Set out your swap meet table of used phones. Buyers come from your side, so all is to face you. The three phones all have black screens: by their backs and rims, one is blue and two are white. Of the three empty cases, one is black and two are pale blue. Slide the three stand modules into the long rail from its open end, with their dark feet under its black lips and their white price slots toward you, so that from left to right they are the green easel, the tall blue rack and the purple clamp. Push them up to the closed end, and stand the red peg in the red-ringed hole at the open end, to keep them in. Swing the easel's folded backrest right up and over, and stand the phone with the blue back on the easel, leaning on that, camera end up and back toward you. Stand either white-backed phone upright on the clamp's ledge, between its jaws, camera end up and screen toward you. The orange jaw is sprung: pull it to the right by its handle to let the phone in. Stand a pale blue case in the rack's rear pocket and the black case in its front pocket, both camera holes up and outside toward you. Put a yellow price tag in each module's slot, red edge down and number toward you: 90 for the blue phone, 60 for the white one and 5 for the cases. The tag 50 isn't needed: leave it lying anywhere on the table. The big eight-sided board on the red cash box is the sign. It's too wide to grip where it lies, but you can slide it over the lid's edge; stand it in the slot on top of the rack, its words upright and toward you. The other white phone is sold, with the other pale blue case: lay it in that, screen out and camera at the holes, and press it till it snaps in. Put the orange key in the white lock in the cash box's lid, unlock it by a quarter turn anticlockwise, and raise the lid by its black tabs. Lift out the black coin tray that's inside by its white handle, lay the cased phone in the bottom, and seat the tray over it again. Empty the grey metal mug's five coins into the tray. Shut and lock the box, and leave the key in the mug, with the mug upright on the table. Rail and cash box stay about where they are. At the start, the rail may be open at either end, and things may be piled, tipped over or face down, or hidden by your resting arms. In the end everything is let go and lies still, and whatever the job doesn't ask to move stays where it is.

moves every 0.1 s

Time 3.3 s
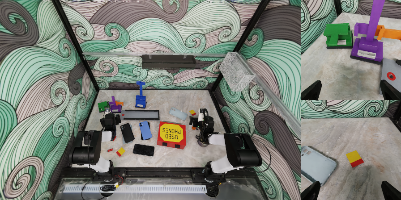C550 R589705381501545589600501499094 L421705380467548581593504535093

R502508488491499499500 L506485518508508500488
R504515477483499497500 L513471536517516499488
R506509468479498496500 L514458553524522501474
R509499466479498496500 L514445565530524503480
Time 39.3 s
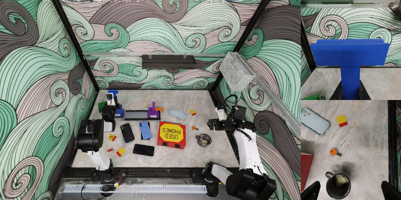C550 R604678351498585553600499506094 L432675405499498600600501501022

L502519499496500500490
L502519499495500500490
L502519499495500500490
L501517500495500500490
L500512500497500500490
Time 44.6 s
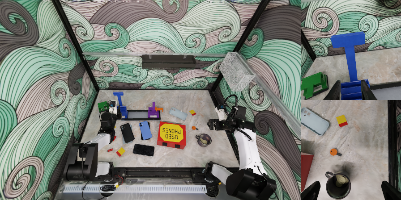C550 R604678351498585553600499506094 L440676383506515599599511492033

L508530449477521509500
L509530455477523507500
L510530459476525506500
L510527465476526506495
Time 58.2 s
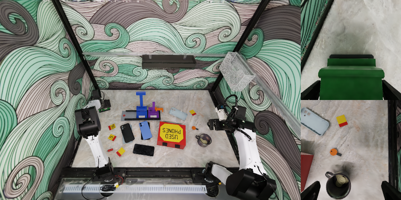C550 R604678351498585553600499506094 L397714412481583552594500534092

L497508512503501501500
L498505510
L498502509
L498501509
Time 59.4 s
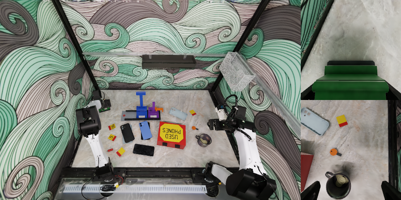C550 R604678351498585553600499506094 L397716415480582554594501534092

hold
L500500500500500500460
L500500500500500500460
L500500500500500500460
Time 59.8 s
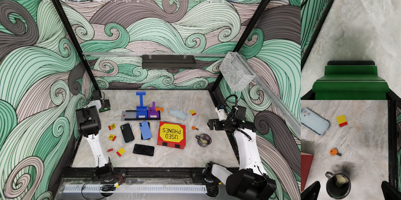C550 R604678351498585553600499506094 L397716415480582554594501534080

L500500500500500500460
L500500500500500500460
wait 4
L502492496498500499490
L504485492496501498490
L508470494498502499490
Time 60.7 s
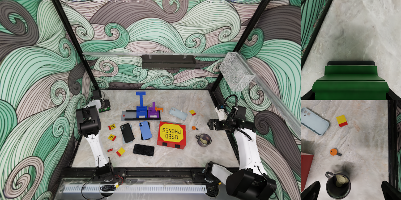C550 R604678351498585553600499506094 L397715414481583552594501533080

L511455497501504500490
L523453495506507501490
L533451491509510502490
L530453495511509503490
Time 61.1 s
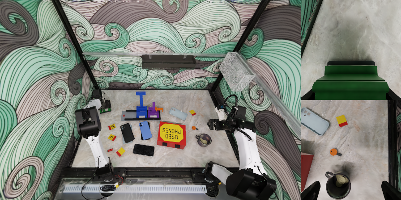C550 R604678351498585553600499506094 L403713409485586549596500528080

L533459494511509503490
L531465493511509502490
L531471487509508502490
L534471485509509502490
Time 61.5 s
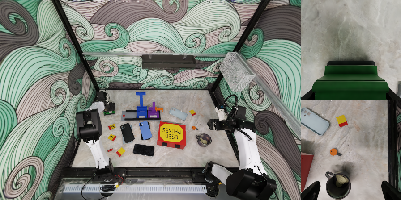C550 R604678351498585553600499506094 L413712403490586550598500519080

L535469488511510502490
L529468493511508502490
L525468496512507502490
L521469499512506501490
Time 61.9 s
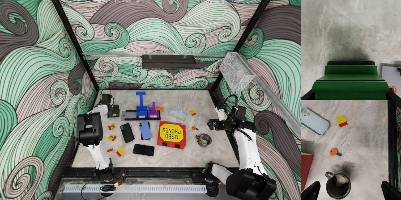C550 R604678351498585553600499506094 L423712397495586551599500511080

L519471497511505501490
L514472501510504501490
L512472503510504501490
L511473503510503501490
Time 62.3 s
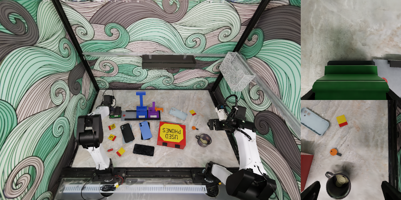C550 R604678351498585553600499506094 L427711395497586551600500507080

L511474501510503501490
L511474501510503501490
L509473503510503501490
L508473504510502501490
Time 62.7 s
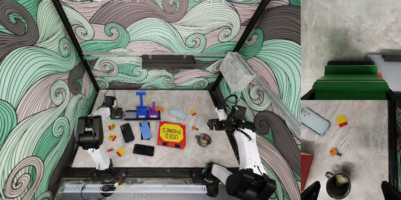C550 R604678351498585553600499506094 L430711393498586551600500504080

L508474504510502501490
L509475503510502501490
L506475504510502500490
L504475505510501500490
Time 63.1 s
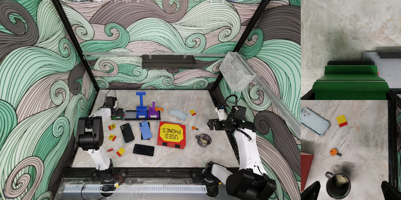C550 R604678351498585553600499506094 L432711392499586551600500502080

L502474507510500501490
L501474507510500501490
L501474507510500501490
L501474507510500501490
L501476508509500501490
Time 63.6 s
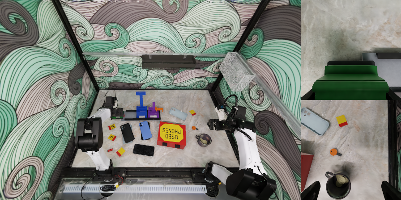C550 R604678351498585553600499506094 L432708392499584554600500502080

L501483507507500500490
L500492504504500500490
hold
L499502499
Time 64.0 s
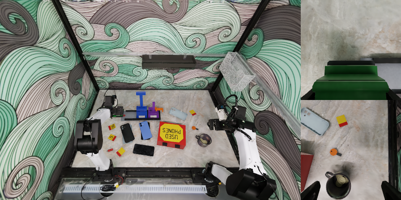C550 R604678351498585553600499506094 L432705394499581559600500502080

L499502499
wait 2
L500506502500500501490
L500512505501499501490
L500512505
L500515503
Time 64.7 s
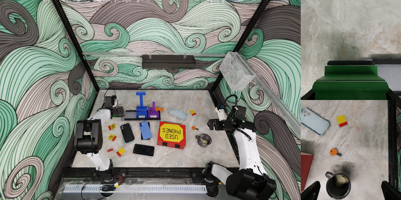C550 R604678351498585553600499506094 L432705394498580560600501502080

L501518502
L501521501
L501522501
L501522500497500501490
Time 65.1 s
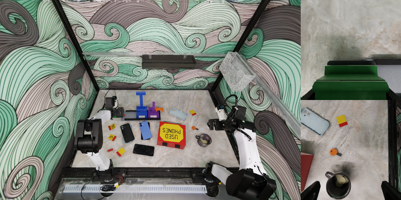C550 R604678351498585553600499506094 L432707394498579561600501502080

L502522499496500501490
L502521498496500501490
L502519498496500500490
L501517498496499500490
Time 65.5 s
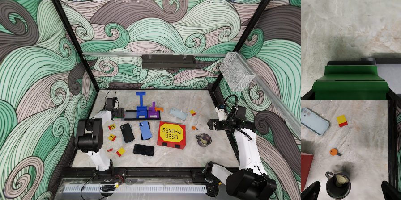C550 R604678351498585553600499506094 L433709394498580560600501502080

L500515499496499500490
L500514499497499500490
L500514499497500500490
L500514499497500500490
L500513499497500500490
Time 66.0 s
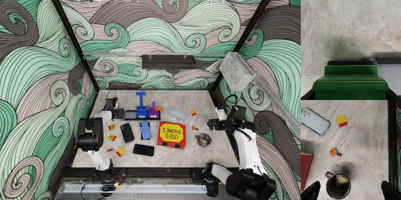C550 R604678351498585553600499506094 L433712394498581559600501502080

L500508499
L500503499
hold
hold
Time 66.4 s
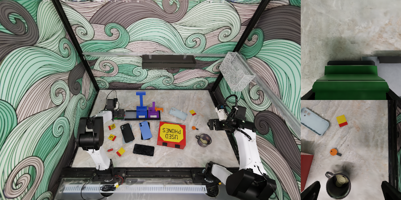C550 R604678351498585553600499506094 L433713393498582558600501502080

hold
hold
L505499500500499500490
L509499500
L513499500500498500490
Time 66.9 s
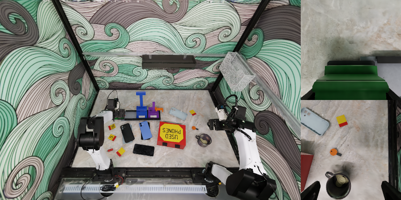C550 R604678351498585553600499506094 L434713393498582558600502502080

L514499500
L508499500
L506499500
L504500500
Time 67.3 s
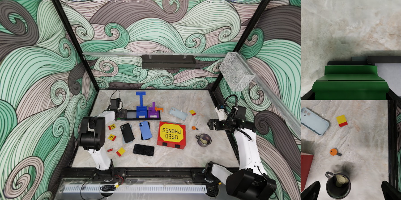C550 R604678351498585553600499506094 L438713394498582558600501502080

L506500500499499499490
L505500500
L505500501
L507500501
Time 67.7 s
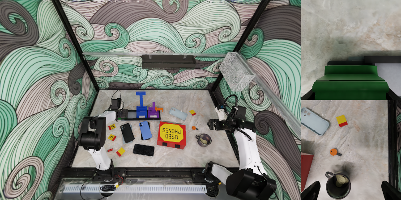C550 R604678351498585553600499506094 L440713393498582558600501502080

L507500501
L504500501
hold
hold
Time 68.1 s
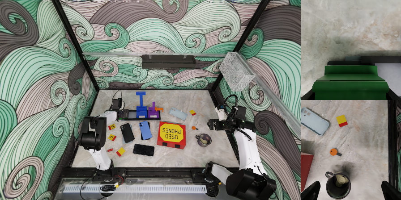C550 R604678351498585553600499506094 L441713393498581558600500502080

hold
L500500501499500500514
L500499501499500500512
L500499501500500500511
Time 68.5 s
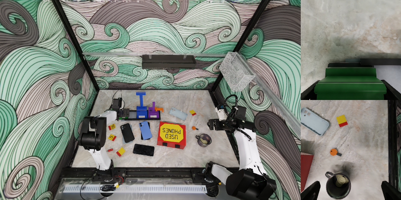C550 R604678351498585553600499506094 L442712395499580560600500502091

L500503497
L500508493496500500500
L499508492496500500500
L499508492496500500500
L500507493496500500500
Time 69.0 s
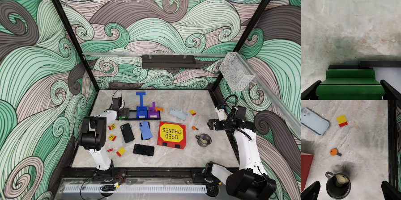C550 R604678351498585553600499506094 L442712395499580560600500502091

L500507494497500500500
L500506495
L500505496
L500504496
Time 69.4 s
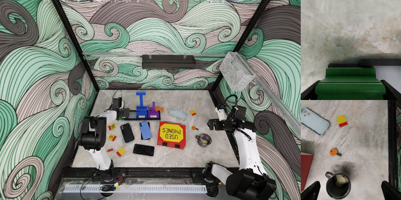C550 R604678351498585553600499506094 L441712395499581559600500502091

L500504497
L500503498
hold
hold
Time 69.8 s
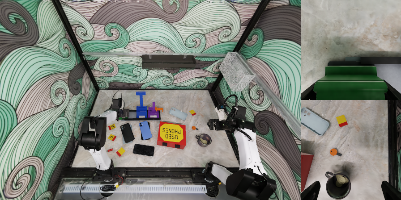C550 R604678351498585553600499506094 L441713394498582558600500502091

hold
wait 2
L500490488497501500500
L499480475493501501500
L501468467492504500500
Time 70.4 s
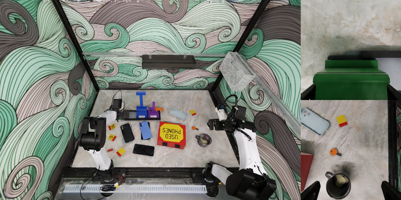C550 R604678351498585553600499506094 L441713390498585553600501502091

L504454467494507498500
L506446485495516494500
L507445502495525490500
L504438522501531487500
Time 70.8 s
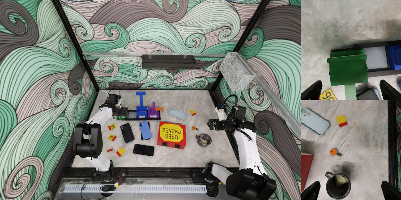C550 R604678351498585553600499506094 L442697388509586550599495490091

L502438527506534485500
L501448523511537484493
L501453520516539483493
L498460516521539484478
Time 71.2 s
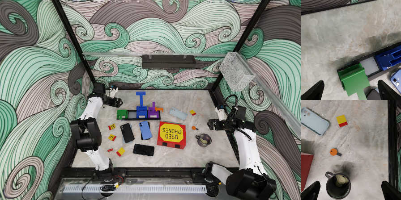C550 R604678351498585553600499506094 L436682399535577553591485462080

L495462515526538484482
L493468512532535486470
L491471511538533488479
L490485505540529490469
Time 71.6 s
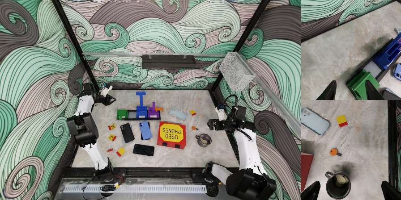C550 R604678351498585553600499506094 L429678403559558557575488435042

L489499502541526492479
L492525492533520493480
L494542487525515493490
L498539486517510495491
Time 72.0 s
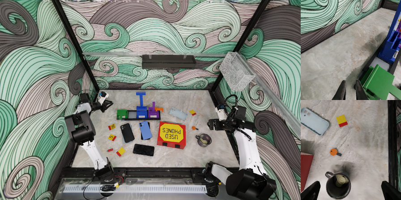C550 R604678351498585553600499506094 L425692400570541558565497424016

L500529489512507496500
L501516492511506497495
L502511493510505497500
L501513492509504497500
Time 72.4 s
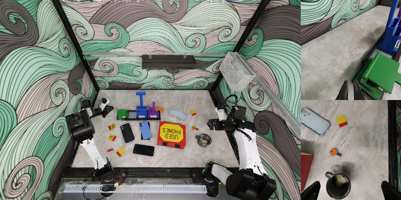C550 R604678351498585553600499506094 L425702397572537558563500422011

L502516490508504497500
L501517490508504496500
L501516491507504496500
L502515490505503495490
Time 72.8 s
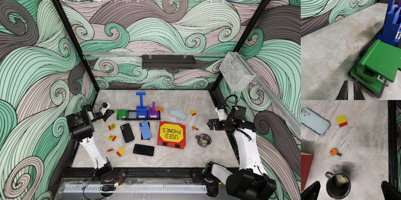C550 R604678351498585553600499506094 L425710394573536559562501422006

L503513489503503495490
L504505491503503495500
L503498495504503495500
L503493497504503495500
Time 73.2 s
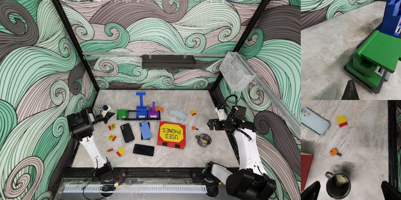C550 R604678351498585553600499506094 L425714393573536558562500422000

L502492497504503496500
L502493497503503495500
L502493497503503495500
L502494497502502496500
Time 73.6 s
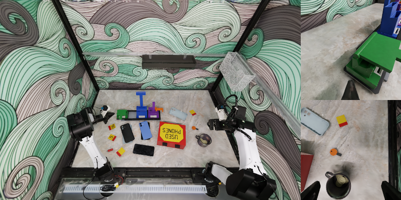C550 R604678351498585553600499506094 L425714392574533558561501421000

L502495498502502497500
L502496499
L501497500
hold
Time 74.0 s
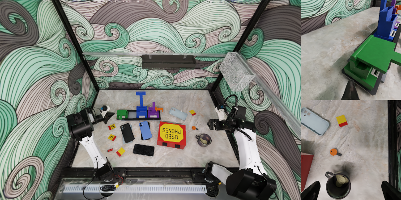C550 R604678351498585553600499506094 L426712392576531557560501420000

hold
hold
hold
hold
hold
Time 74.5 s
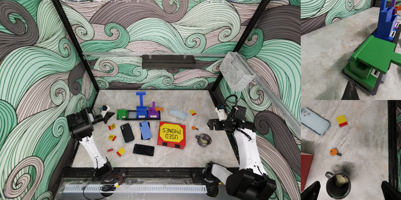C550 R604678351498585553600499506094 L426712392576530557560501420000

hold
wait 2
L505499504501499501500
L510497507502499502500
L515498506
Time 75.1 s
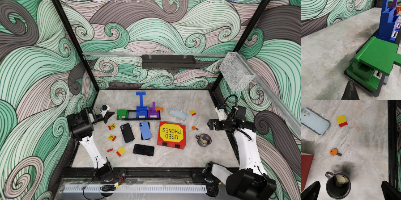C550 R604678351498585553600499506094 L426712393576530558560502420000

L519499503
L520498503
L518495504501497503500
L518492505502497503500
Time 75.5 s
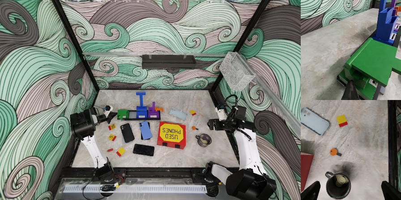C550 R604678351498585553600499506094 L433714393577529557560500420000

L520492504502497503500
L523492503502497503500
L523492502501497503500
L516492503501497503500
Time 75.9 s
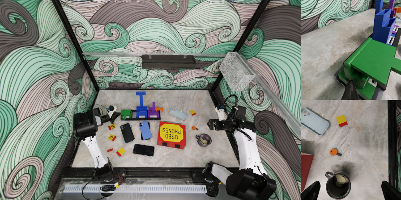C550 R604678351498585553600499506094 L439714393577529557560500420000

L514493503501497503500
L512493503502497503500
L513493501502498503500
L513493501502498503500
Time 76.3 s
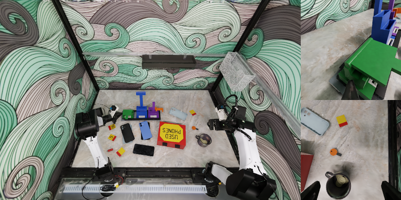C550 R604678351498585553600499506094 L443714393577529557560499420000

L512494500501498502500
L511495500
L511495499501499502500
L512496498
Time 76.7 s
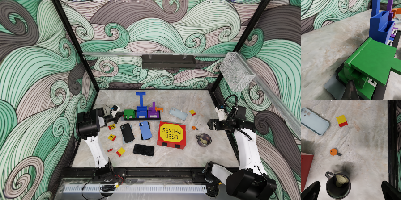C550 R604678351498585553600499506094 L446714393577529557560499420000

L510496498
L508496498
L505496499500498502500
L504496499500498503500
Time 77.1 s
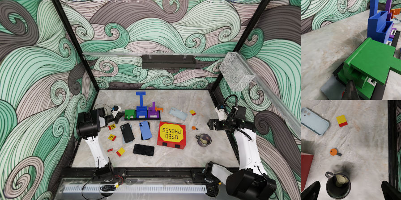C550 R604678351498585553600499506094 L447714392577529556559499419000

L504496499500498503500
L504496499500498503500
L504496499
L503496500
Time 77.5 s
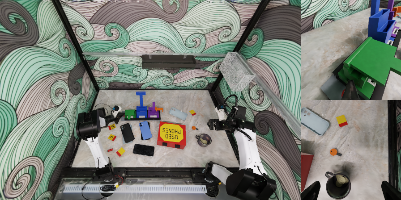C550 R604678351498585553600499506094 L447714392575532558561500421000

L503496500
L503496500
L503496500
L503496500
L503497500
L503497500
L502497500
L502498500
L502498500
L502498500
L502498500
L502498500
L502498500
L502498500
L492498495498502498500
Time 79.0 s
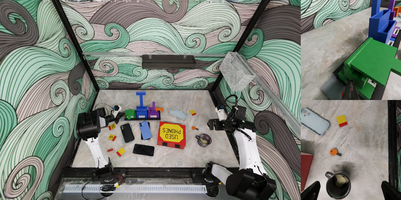C550 R604678351498585553600499506094 L447713392574532558562500421000

L483498490496503498500
L477500486493501500514
L472502484491497504505
L473510471484494512500
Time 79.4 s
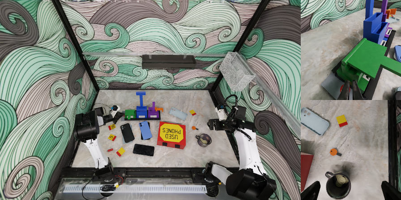C550 R604678351498585553600499506094 L445711389577533554558498418004

L475517458477492518500
L475522442471492527508
L475529427466493532508
L472533413462495538509
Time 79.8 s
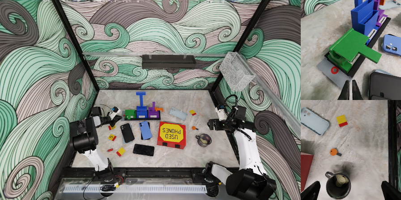C550 R604678351498585553600499506094 L443707376566556549560499420008

L469533404459498543506
L467529404460501546508
L467524405462504547505
L470521414466505543506
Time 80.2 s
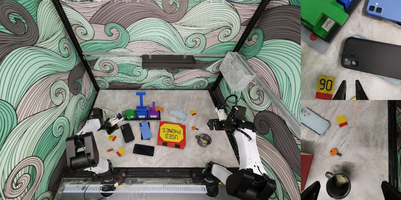C550 R604678351498585553600499506094 L440708356539586531557504418017

L471519423470505539500
L473517438475504532500
L475515449479503527500
L475513455482502523500
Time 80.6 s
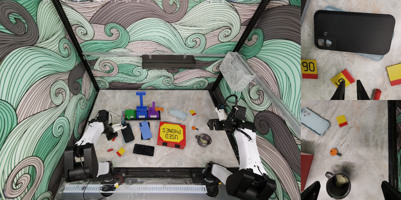C550 R604678351498585553600499506094 L439709343519597517548506413020

L475511458483501522500
L474509458483501522505
L475509458483502523505
L474509458483502523500
